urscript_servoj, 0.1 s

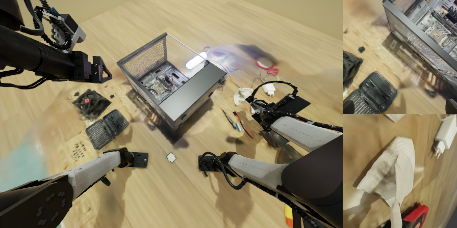R joints -39 86 34 7 10 -82, 270 -486 69, 44 -57 -69, 43 -54 73, 8. L joints 12 77 98 -84 7 12, 273 267 316, 47 -2 -88, -3 -100 1, 94. Camera 57 2 561, 35 3 -94, 5 -100 -2
servoj([-0.6860, 1.4945, 0.5971, 0.1270, 0.1683, -1.4290]) # right
rq_move(233) # right
servoj([0.2146, 1.3355, 1.7150, -1.4744, 0.1230, 0.2081]) # left
rq_move(0) # left

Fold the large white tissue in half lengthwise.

servoj([-0.6852, 1.4963, 0.5924, 0.1407, 0.1734, -1.4331]) # right
rq_move(146) # right
